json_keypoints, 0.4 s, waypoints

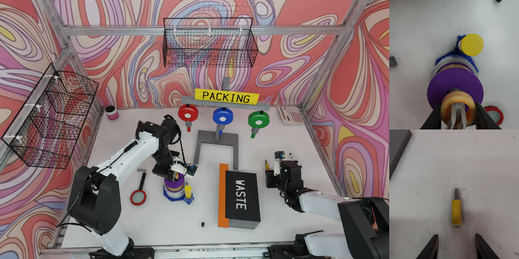R 312 -275 42, 75 0 -66, 0 -100 0, 41. L 261 140 135, -8 -20 -98, -92 38 0, 37. Camera -114 67 872, 63 -1 -78, -2 -100 0
{"right": {"points": [222.0, -275.4, 121.0, 311.9, -245.0, 41.5, 312.0, -306.0, 41.7]}, "left": {"points": [270.5, 164.5, 251.7, 234.2, 151.3, 134.6, 286.8, 129.4, 134.6]}}

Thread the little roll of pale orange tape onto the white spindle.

{"right": {"points": [221.9, -275.4, 121.0, 312.0, -244.4, 41.7, 312.1, -306.4, 41.9]}, "left": {"points": [271.1, 164.2, 242.6, 252.3, 143.6, 125.4, 270.7, 135.9, 125.5]}}
